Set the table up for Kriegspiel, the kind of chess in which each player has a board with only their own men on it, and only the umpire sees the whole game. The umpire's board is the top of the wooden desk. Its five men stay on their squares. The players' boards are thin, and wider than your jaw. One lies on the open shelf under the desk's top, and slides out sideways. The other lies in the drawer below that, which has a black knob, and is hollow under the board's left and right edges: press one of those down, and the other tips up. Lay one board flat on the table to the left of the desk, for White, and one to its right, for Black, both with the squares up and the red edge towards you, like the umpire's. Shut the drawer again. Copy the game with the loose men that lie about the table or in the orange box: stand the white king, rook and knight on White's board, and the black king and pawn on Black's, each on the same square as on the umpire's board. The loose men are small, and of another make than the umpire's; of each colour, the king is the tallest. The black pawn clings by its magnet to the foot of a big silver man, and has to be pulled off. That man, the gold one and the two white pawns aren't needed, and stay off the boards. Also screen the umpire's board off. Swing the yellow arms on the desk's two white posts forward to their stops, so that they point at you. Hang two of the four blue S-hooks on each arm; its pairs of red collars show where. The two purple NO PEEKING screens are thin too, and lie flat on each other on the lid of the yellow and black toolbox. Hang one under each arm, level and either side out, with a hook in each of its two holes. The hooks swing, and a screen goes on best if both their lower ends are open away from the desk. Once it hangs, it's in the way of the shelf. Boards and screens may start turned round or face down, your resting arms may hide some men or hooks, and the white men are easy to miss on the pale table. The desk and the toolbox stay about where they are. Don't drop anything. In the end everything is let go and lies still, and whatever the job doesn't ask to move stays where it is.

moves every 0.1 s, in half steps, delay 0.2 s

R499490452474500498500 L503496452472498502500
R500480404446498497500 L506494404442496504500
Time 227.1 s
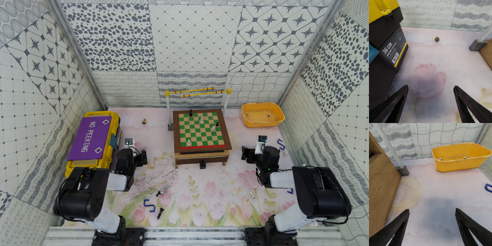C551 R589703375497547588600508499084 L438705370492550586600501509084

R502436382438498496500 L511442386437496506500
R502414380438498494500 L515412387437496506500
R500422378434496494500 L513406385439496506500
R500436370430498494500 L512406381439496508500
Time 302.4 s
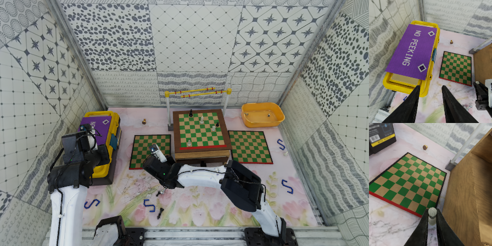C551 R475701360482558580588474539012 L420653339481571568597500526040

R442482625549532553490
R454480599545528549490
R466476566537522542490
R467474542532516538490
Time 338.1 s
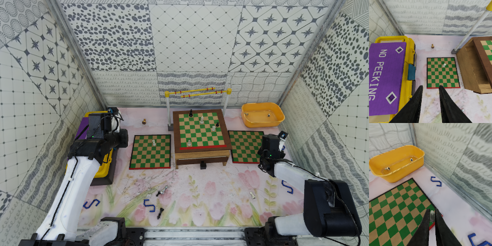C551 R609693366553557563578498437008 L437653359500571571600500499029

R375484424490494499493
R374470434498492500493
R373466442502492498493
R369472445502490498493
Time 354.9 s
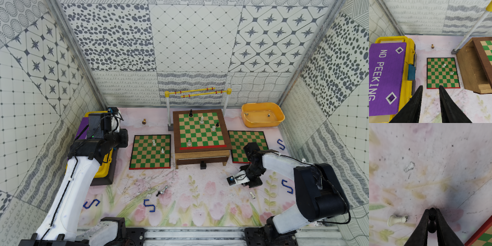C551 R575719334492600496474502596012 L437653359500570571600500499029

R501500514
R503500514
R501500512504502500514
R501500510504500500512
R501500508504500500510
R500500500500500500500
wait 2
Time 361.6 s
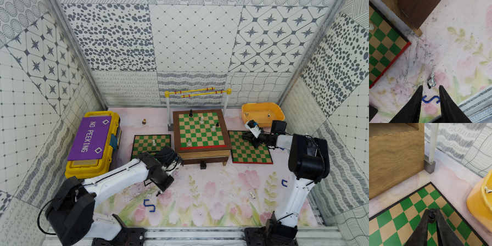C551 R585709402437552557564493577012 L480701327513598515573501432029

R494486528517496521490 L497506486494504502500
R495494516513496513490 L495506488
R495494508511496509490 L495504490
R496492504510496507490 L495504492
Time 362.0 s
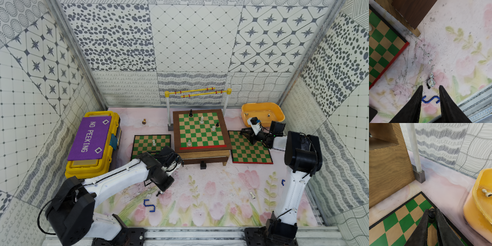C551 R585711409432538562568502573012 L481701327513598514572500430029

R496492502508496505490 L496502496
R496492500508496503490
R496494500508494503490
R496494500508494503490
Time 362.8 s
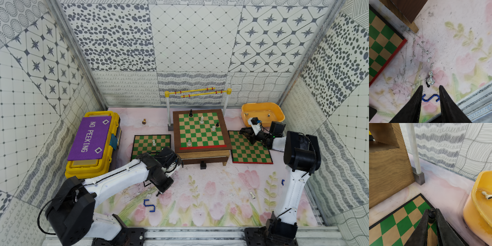C551 R585711410430534563567501574012 L480701325512599512571499430029

R498496498
hold
hold
hold
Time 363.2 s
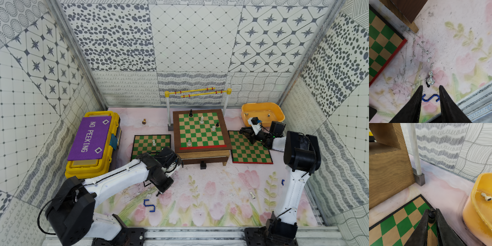C551 R585710410430533563567500574012 L480701325512599512571499430029

R498504498
R498508498
R498508498
R498510498
R500510498
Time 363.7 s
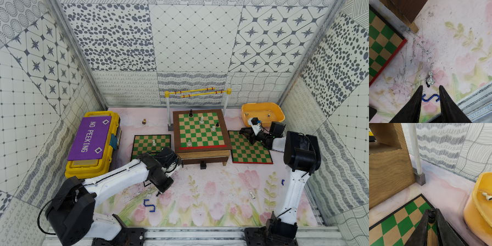C551 R585710410430533563567501575012 L480701325512599512571499430029

R500510500
R502508500
R500508500
R500508500498500500519
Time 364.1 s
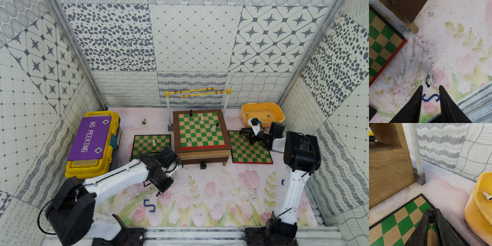C551 R585711410430533563567500575012 L480701325512599512571499430029

R500508500498500500519
R502508500498500500516
R500504500
hold
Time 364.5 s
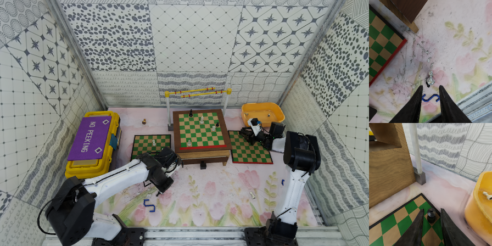C551 R584711410430533563567501575030 L480701325512599512571499430029

hold
hold
hold
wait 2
R502498502
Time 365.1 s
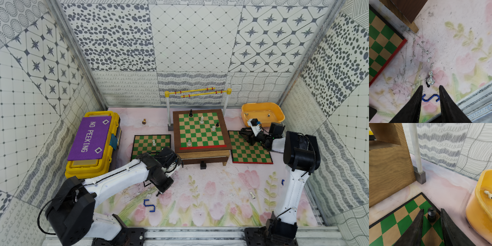C551 R584712410430534562567501575030 L480701325512599512571499430029

R502496502
R502496504
R500496504
R500496504
R502496502
hold
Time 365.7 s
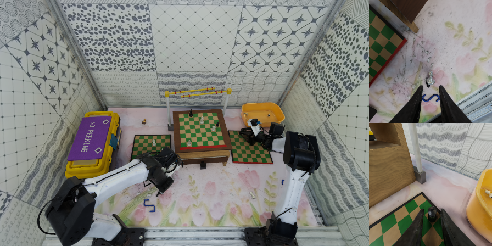C551 R584712409429534562567502574030 L480701325512599512571499430029

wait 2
R502468494 L511520513506496496500
R505438488498498500500 L520542525510492495500
R507424490 L517560523508492497500
R510410495506500498500 L515564519504494498500
R510428499508500499500 L511548515504496498500
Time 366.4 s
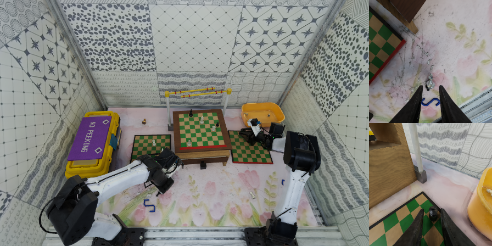C551 R584711409429535561566504575030 L481705326513598513572499431029

R504456496 L509534515504496498500
R500476496 L503524510
R500478496 L498524504502496502500
R500476498 L496518502
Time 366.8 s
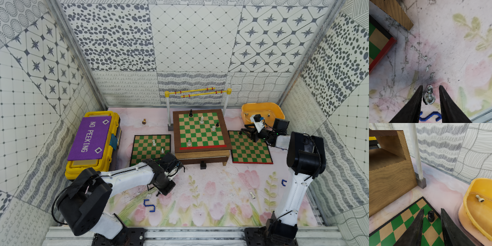C551 R586704409430535562567502574030 L482714327513598513573499432029

R500476498 L498512504
R500476500 L500504506
R502476500 L498504506
R502484500 L498504504
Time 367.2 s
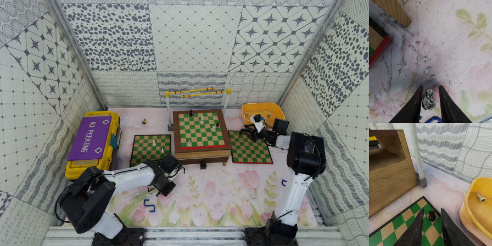C551 R586704408430535562567503574030 L482716326513598512573499432029

R500494500 L498504504
R500502500 L498504504
R500504500
R500504500
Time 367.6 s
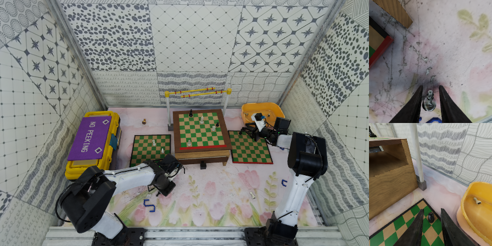C551 R586700409429534562566501575030 L481716327512598513574500433029

hold
hold
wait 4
L500498500500502500470
L500498500500502500470
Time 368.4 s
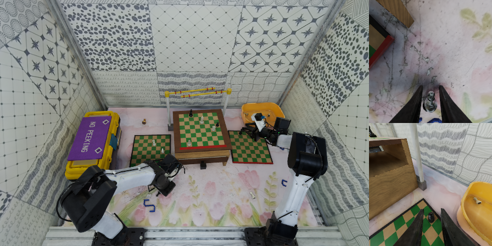C551 R586700409429534562566501575030 L481716327511598513574500433029

L500498500500502500489
L502498500500500500491
L500498500500500500491
L502498500500500500491
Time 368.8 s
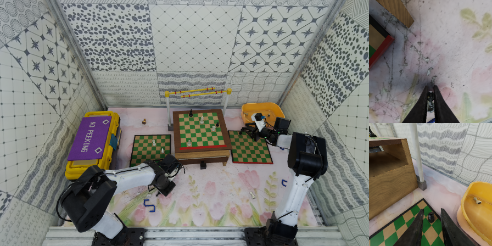C551 R586700409429534562566501575030 L481716327511598513574500433009

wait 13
R483482457505492490506 L495476488494496500491
R467462416507484482506 L490452475488492499491
R450452369506478474500 L487446455479472489491
R444440348510474471500 L484450437469452478491
R440450338508474470500 L482466433456438475491
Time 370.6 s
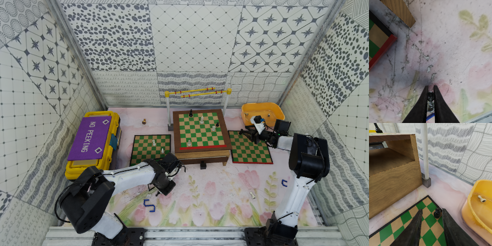C551 R584700402429537559564499577035 L481713326511599512576499435009

R437476330502474472500 L480478435443432476491
R435496327496476472500 L483488453435430482491
R435502329494478472500 L496484470433430482491
R430502339492478469500 L510478493433432482491
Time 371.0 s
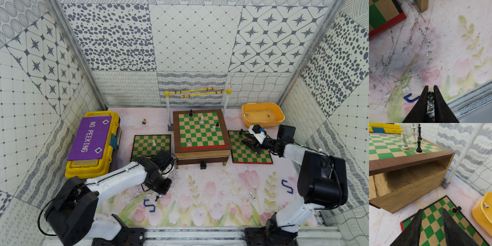C551 R575689378427543553552486584035 L479707320520598500590482459009

R426504347492478469500 L518474505433432480491
R412510372488474467500 L519470511433432480491
R401516391486474465500 L521468513431432480491
R385506424488472465500 L523466518429432477491
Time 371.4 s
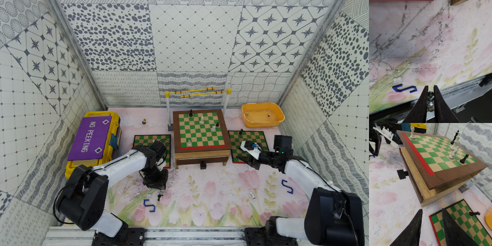C551 R562684355426552543537478590035 L479705323531593480595469500009

R379492446494474466500 L523464520429432477491
R374474472502476466500 L523462522427434477491
R369468486508478468500 L522460525427434477491
R366480489508480468500 L522460529425434477491
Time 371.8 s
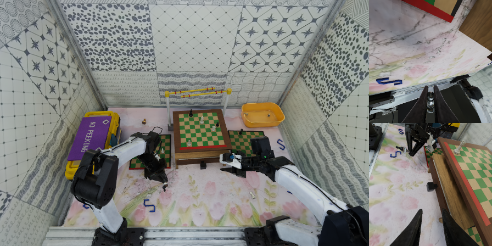C551 R540682341427564524510475596035 L481702331547582468585467540009

R366486489510480471500 L520460531425434477491
R380488494514484475500 L516464531429438477491
R392486499517484481500 L514468533435444478491
R416496503515490487500 L509474523449458483491
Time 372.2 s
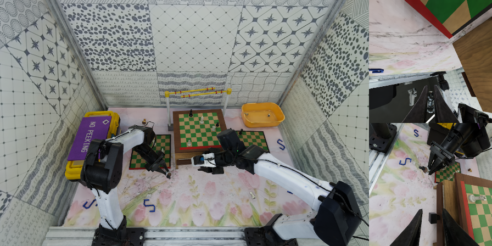C551 R513676338431571513486469594035 L483699339564567463565477572009

R430504505513492491500 L503480516461468485491
R452516505508496495500 L502482502473480488491
R462520504506500496500 L500484496479486491491
R478512505506502500500 L503486492482490493491
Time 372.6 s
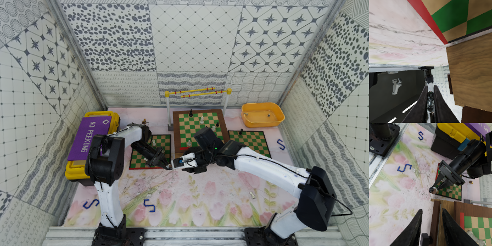C551 R498676337434574511475465590035 L483698345574557465550488586009

R486502507506504502500 L503486492484492493491
R491494509506504502500 L501486492484492493491
R493496508504504500500 L501488492484492493491
R496498506 L501490492486494493491
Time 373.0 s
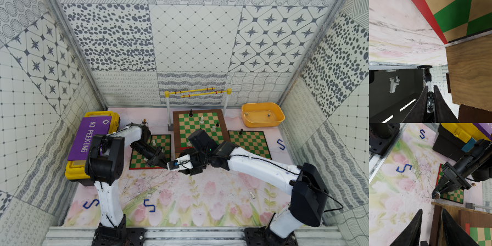C551 R495678337435575511473464590035 L483698345576556466547490587009

R496496506 L500494494490496495491
R496496504 L500496494
R496496502 L500498496
R496498502
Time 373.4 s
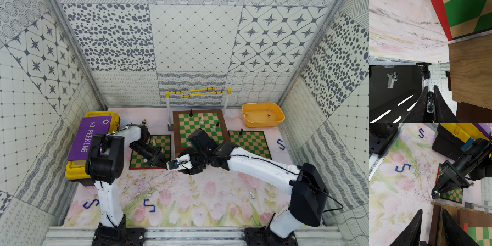C551 R495678338435575512474463589035 L483697344578551465545493589009

hold
hold
hold
hold
